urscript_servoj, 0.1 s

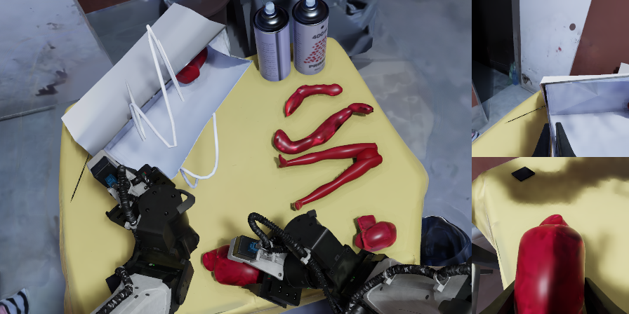R joints 41 85 19 25 -21 -16, 212 28 35, 31 73 -61, 91 -41 -2, 62. L joints -24 86 30 46 -54 -17, 385 205 183, 86 50 -10, 51 -85 15, 6. Camera 9 -10 861, 45 3 -89, -19 -97 -12
servoj([0.7077, 1.4749, 0.3359, 0.4362, -0.3605, -0.2722]) # right
rq_move(87) # right
servoj([-0.4249, 1.5067, 0.5294, 0.8024, -0.9398, -0.2936]) # left
rq_move(239) # left

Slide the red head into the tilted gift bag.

servoj([0.6879, 1.2340, 0.4261, 0.1298, -0.3754, -0.2866]) # right
rq_move(106) # right
rq_move(254) # left
